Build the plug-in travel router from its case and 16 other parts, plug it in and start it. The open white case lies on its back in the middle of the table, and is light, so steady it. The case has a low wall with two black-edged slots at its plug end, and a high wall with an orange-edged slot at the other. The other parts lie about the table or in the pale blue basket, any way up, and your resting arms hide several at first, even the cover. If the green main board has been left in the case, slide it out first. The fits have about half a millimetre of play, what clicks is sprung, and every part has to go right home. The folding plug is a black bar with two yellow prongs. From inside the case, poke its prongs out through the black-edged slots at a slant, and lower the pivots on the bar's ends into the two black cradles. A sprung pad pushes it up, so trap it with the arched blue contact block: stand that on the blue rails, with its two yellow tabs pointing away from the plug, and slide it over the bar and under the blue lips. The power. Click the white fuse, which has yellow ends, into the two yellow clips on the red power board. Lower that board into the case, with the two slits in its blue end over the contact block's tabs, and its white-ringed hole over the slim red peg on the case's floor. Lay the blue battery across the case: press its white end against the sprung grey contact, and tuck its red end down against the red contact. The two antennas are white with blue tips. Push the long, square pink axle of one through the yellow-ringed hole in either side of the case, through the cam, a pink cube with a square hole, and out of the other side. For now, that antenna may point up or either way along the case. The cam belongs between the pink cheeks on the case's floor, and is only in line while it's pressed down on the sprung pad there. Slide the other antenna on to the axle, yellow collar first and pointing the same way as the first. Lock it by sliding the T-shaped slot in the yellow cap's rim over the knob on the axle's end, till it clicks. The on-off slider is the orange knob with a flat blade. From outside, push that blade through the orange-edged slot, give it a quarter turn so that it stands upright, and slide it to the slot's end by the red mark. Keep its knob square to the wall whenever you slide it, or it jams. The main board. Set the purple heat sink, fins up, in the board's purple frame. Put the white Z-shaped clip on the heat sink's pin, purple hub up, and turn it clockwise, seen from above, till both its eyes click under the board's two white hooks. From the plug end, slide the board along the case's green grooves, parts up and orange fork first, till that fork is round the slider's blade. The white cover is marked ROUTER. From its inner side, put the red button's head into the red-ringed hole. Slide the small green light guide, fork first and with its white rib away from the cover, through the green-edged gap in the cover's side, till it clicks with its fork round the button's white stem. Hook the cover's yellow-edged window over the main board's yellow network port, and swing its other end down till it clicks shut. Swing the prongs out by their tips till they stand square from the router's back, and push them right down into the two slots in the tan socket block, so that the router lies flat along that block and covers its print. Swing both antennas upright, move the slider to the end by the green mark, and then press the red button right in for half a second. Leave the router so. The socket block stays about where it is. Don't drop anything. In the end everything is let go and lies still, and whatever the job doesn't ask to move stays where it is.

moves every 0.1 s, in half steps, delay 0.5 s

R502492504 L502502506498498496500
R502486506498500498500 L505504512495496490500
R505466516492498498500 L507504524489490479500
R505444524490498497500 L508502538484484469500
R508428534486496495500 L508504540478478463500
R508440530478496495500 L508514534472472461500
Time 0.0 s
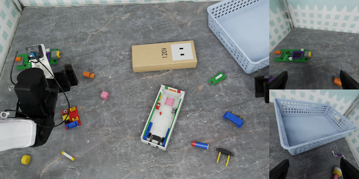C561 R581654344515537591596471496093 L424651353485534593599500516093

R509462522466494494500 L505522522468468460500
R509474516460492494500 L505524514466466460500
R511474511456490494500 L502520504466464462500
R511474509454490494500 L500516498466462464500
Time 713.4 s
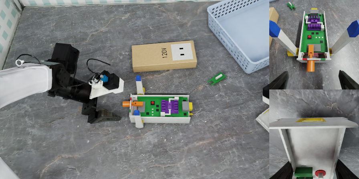C561 R583672304499600498580502560072 L472664325577564497496500400089

R454482508504444500490
R456482504504444500490
R456482504504444500490
R456482502504444502490
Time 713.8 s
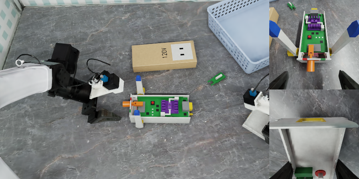C561 R576671304499600498560502580072 L472664325577564497496500400089

R454482502504444502490
R454480500504444502490
R452480499504442502490
R452480497504442502490
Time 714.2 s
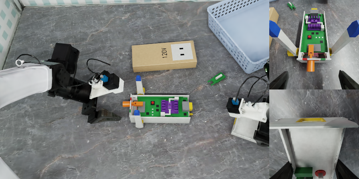C561 R568671304499600498536502593072 L472664325577564497496500400089

R454482494504444502490
R454482492504444502490
R455482490504444502490
R455480488504444502490
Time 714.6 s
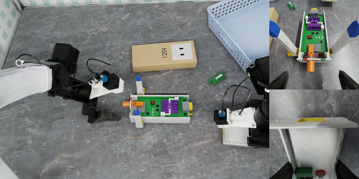C561 R560671303499600498509502600072 L472664325577564497496500400089

R470480496502460502490
R472482496502464502490
R474486497502466502490
R474488493502468502490
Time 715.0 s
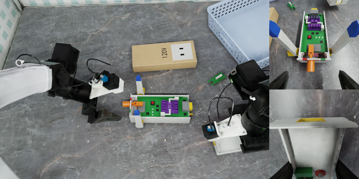C561 R553670301500600498481502598072 L472664325577564497496500400089

R480496497502474502490
R488502501502482502490
R490506503502486502490
R490512501502488500490
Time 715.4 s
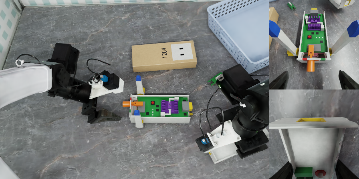C561 R548670299499600498461501592072 L472664325577564497496500400089

R492516498500490500490
R496520498500492500490
R500516500
R498510500
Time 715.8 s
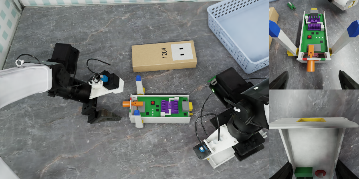C561 R545670298499600499451500587072 L472664325577564497496500400089

R498506502
R498504502
R500504500
R500504500
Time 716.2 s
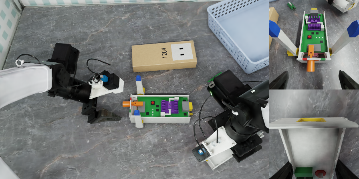C561 R544672298499600500449500586072 L472664325577564497496500400089

hold
hold
hold
hold
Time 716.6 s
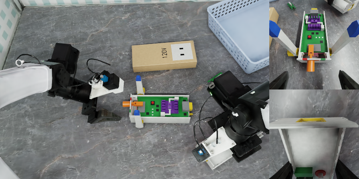C561 R544672298498600500448499586072 L472664325577564497496500400089

hold
R498504500
R498508502
R498514500
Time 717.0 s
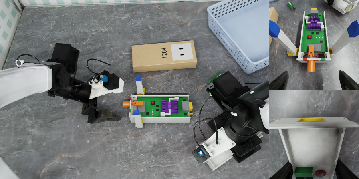C561 R544673298499600500447500585072 L472664325577564497496500400089

R500518500
R502522496
R502516498
R500516498
R500516500
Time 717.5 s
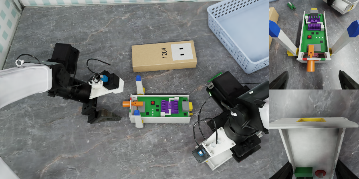C561 R544673298499600500447499585072 L472664325577564497496500400089

R500514498
R502512498
R500506498
R502504496
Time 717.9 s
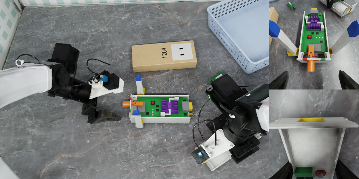C561 R544676298499600500447500585072 L472664325577564497496500400089

R502504496
R502504496
R502504496
R502504496
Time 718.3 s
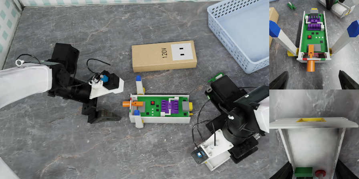C561 R544677298499600500447499585072 L472664325577564497496501400089

R502504496
R502504496
R502502496
R502502496
R502502496
R502502496
R502502496
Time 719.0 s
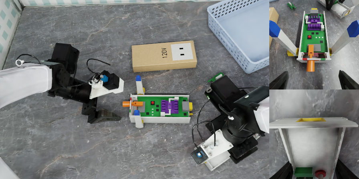C561 R544678298499600500447499585072 L472664325577564497496501400089

R502500496
R500498496
R500498496500502500518
R500498496500502502518
R498496498500502502513
R498494500
R498494500 L504482500
R498492500 L510466499500500502500
R498484500 L516438497500500506500
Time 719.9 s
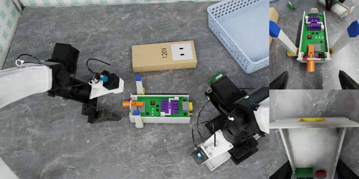C561 R544678298499600500447499585082 L472664325577564497496501400089

R498476500 L518412499502500508500
R498468502 L520402497501500510500
R500460506 L531414486497496516500
R499452510 L543430476493492524500
R499450512 L547444471493492526500
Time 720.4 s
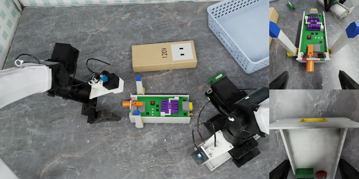C561 R544678298498600500447499585088 L472663324577564497496500400089

R497454518 L555462475498484528500
R497462524 L561478479503476528500
R496466530 L567490478507472528500
R495466550 L573492484515468519500
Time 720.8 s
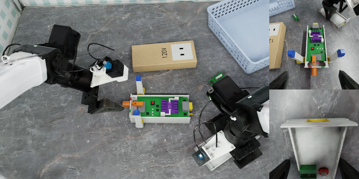C561 R544675297498600499447500585088 L477648325574567499495504400089

R494470566 L572494492519462511500
R492470581 L572496494520458505500
R495478558500496496500 L552496505518464501500
R497480560498494496500 L552492505518462493500
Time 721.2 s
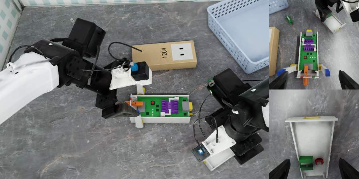C561 R543670298497600500448498585088 L488643317565576499496502400089

R502480566498492494500 L554486499519460487500
R503478586498494496500 L565484486521460481500
R506482566500494496500 L556478493519468481500
R511486563498494496492 L552474497517466475500
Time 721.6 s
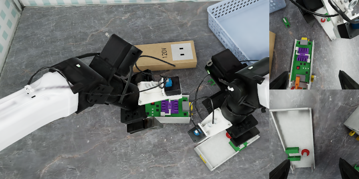C561 R541665309497600501449497586088 L501644310558581509505507400089

R514488565498492494492 L550474495516464469500
R515488585498492494484 L557476481516464467500
R519492591498492494484 L558480469514468461500
R525494589498492494484 L557478475512466457500
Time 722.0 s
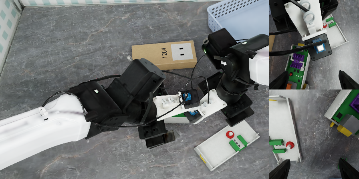C561 R540663320497600501449497586088 L509646304557580520516512402089

R530498578498492494484 L549480481510466455500
R534508572496492494484 L547490481508466454500
R536518568496492494484 L547506477505466452500
R529530547496492494484 L539534482502470456500
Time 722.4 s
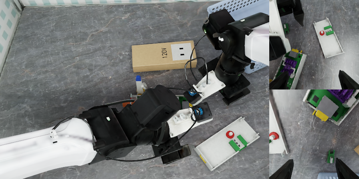C561 R540661332497600502448497585072 L515648298560575529528514405089

R521538525496492494484 L536548490500474462500
R514528507496492494485 L528524504502478466500
R510518507500494494491 L529512510504482468500
R508514508500496496500 L527506513506484468500
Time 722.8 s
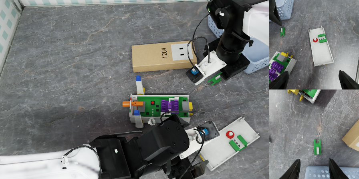C561 R543661346497600502447496585048 L521651290567565537539511409089

R508514508500496496500 L524518507505488474500
R508512508500496496500 L516516505505490480500
R508512508500496496500 L519506511505490482500
R508510508 L521498515505490482500
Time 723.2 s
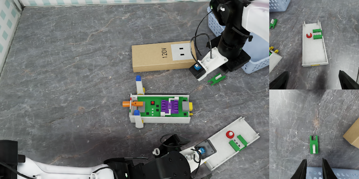C561 R546664350497600500446498584026 L523663285569560540547506412089

R508506508 L519500515505490484500
R506500508 L517500515505490486500
R504496506 L517498517505490486500
R500496504 L519494519505492488500
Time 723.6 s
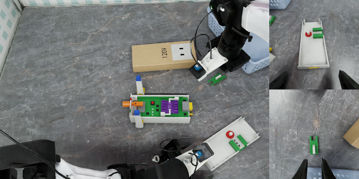C561 R546665350497600500445499584025 L525669285571556542549503413089

R500496504 L523492519505492488500
R498496504 L525488519505494488500
R498496502 L525482517505494488500
L519482515505494488500
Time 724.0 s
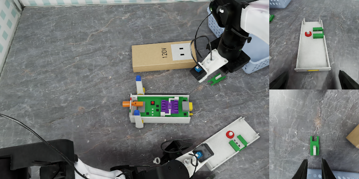C561 R547667350499600499444500583025 L526673286572554543551502414089

L515482515503494488500
L515482513503494490500
L513484513503494490500
L513484511503494490500
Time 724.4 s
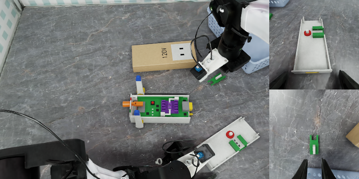C561 R547666351499600500444499583025 L528674286572554544551502414089

L511486511504494492500
L507490510504494494500
L504494508
L500498504
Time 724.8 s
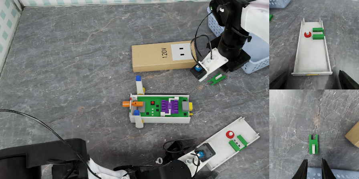C561 R547666351499600500444499583025 L528674287573553544551501414089

hold
hold
hold
hold
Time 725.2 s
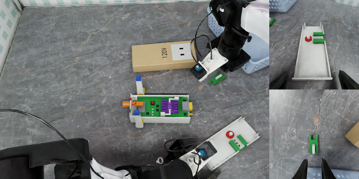C561 R547666351499600500444499583025 L530672288574550546553501415089

R500506498500500500493 L504504500
R502514500500500500493 L508508504
R504526500 L517514509498500500500
R504534498 L521516513
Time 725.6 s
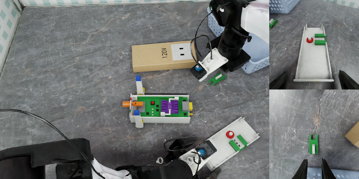C561 R547666351499600500444499583025 L530672288573549547554501416089

R504534500 L519514513
R504530502 L517510511
R504526504 L516508507
R504526502 L516508507
R504524500 L512506503
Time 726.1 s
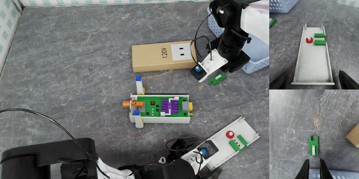C561 R547668351499600500444499583019 L531673289573549548554501416089

R504526500 L510506501
R504528498 L508504502
R506528498 L508504500
R506524496 L506504500
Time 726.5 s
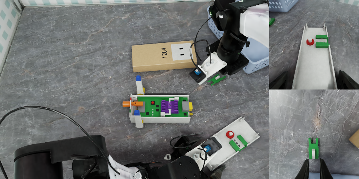C561 R547670351499600501444498583019 L534675291572549549555501417089

R506520498 L504502498
R504516498 L504502498
R504514498 L504502498
R504514496 L504502498
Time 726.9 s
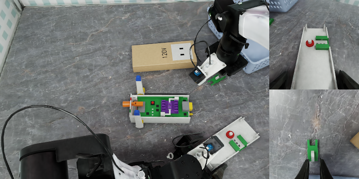C561 R547672351499600502444498583019 L535676292573549549555501417089

R504514496
R504514496
R504510498
R502504500
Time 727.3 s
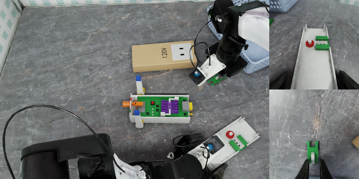C561 R547673351499600502444498583019 L535676292573549548555500417089

hold
hold
hold
hold
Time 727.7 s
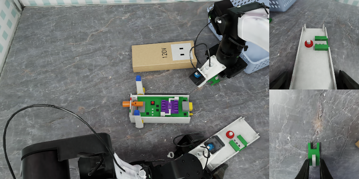C561 R547675351499600500445499583019 L536676292573549547554500416089

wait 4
R498498500500500500493 L498500500500500500492
R500500500500502500493 L498500500500500500492
L498500500500500500484
L500500500500500500484
L500500500500500500484
L498500500500500500484
L500500500500500500492
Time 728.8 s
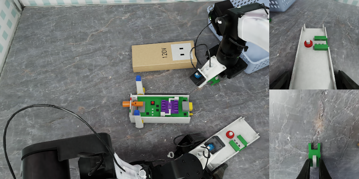C561 R547675351499600500445499583014 L536676292573549547554500416084

L500500500500500500492
L500504500500500500492
L500506500
L500506500
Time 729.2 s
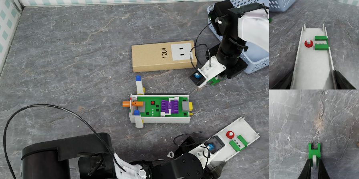C561 R547675351499600500445499583013 L536676292573549547554500416072

L498506500
L498506498
L498506498
L498506498
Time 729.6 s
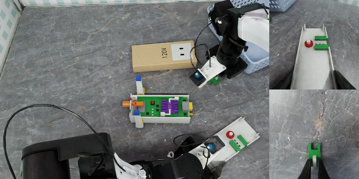C561 R547675351499600500445499583013 L536676292574549547554500416072

L496506498
L498506498
L496506498
L496506498
L496506498
L496506500
L496506498
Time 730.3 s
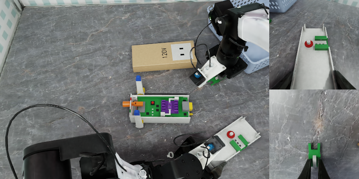C561 R547675351499600500445499584013 L536676292574548547554500416072

L496506498
R500500500500500500495 L496506500
R500500500500500500495 L496506500
R500500500500500500493 L496506498
R498500500500500500495 L496506498
R498498500500500500495 L498506500
R500496500500500500495 L496506500
R500482500500500500495 L496506498
R500470498500500500514 L496504498
R497454488500508500495 L498506498
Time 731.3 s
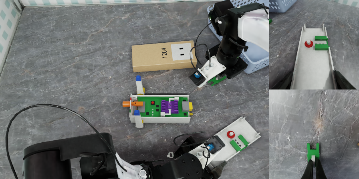C561 R547675351499600500445499584005 L536676292574548547554500416072

R497440476500514500494 L496506498
R500434458502528500495 L496506500
R505424444504540502500 L496504500
R500500500500500500500 L498504498
R500500500500500500500 L498504498
R498514508 L496506500
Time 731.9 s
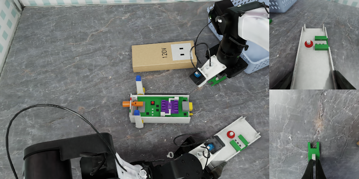C561 R548674350500600499447501585002 L536676292574548547554500416072

R501500490 L498504500
R500490496 L498504498
R498488496 L498504498
R498488498 L498504500
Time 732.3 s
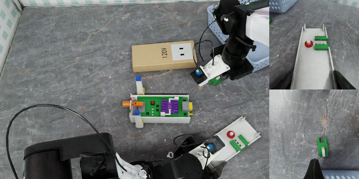C561 R548669346499600499456500590000 L536676292574548547554500416072

R498488498502498500518 L498504500
R500488498502498500518 L498504498
R500490498502498500513 L498504498
R500490498 L498504500
R500488500 L498504500
R500490502 L498504500
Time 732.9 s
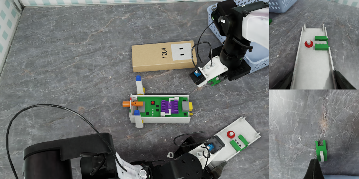C561 R548671346500600498456502590002 L536676292574548547554500416072

R500494500 L498504500
L498504500
L498504500
L498504500
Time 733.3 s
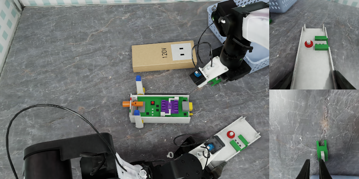C561 R548671346500600498456502590017 L536676292574548547554500416072

L498504500
hold
R500502502500498500500
R498504506500494500500
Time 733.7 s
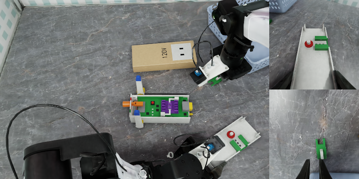C561 R548670346500600499455501589017 L536676292574548547554500416072

R501510516502488500500
R501514526502484500500
R501514526502486500500
R499518528502486500500
R499528520498488498500
R501532516498492498500
R501534512
R501534510
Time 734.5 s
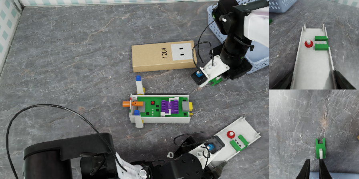C561 R548669347499600500450499587017 L536676292574548547554500416072

R501538510
R501542510
R502546506
R502546504
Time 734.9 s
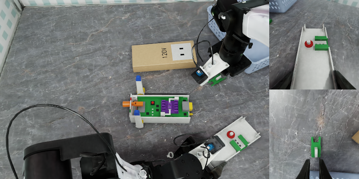C561 R548669349500600501445498584017 L536676292574548547554500416072

R504544502
R502540504
R502536504
R502536504
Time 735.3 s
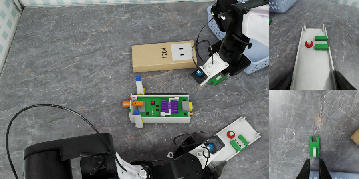C561 R548670350499600503445497583017 L536676292574548547554500416072

R502536504
R502536504
R502530502
R502514504
